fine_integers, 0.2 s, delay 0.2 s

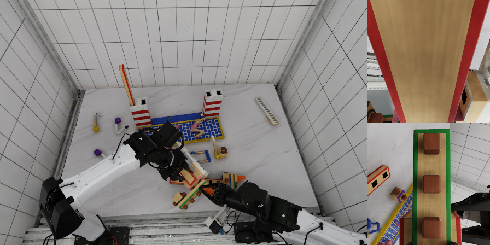R 117 -82 184, 43 82 -38, -4 43 90, 31. L 173 -20 192, -13 -56 -82, 58 -71 40, 31. Camera -99 -2 933, 55 -2 -83, -4 -100 0
11662,-8180,18440,2854,23104,14667,3092,17349,-1959,19242,24706,7333,-4101,3104

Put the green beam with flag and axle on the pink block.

11682,-8641,16722,2978,23609,14025,0,16359,-2696,20467,24419,6773,-4647,12
